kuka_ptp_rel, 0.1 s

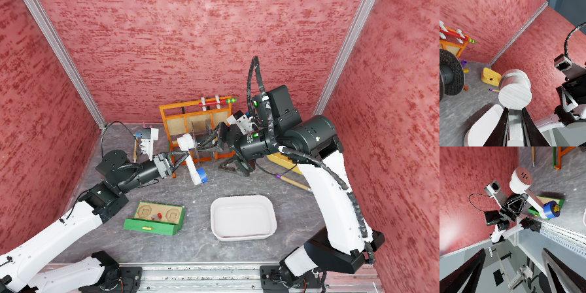R joints 33 87 129 -85 -41 57, 184 -47 456, 10 84 -53, -3 -53 -85, 86. L joints -35 60 49 11 25 -48, 265 40 361, 51 -86 0, -58 -35 74, 18. Camera -131 -60 883, 63 -1 -77, -1 -100 0

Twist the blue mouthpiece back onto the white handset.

R: PTP_REL {A1 0.02, A2 -0.08, A3 -0.13, A4 0.08, A5 0.01, A6 0.02}
R: GRIP(87.5)
L: PTP_REL {A1 0.41, A2 1.36, A3 1.28, A4 -6.15, A5 -1.79, A6 -3.89}
L: GRIP(2.9)
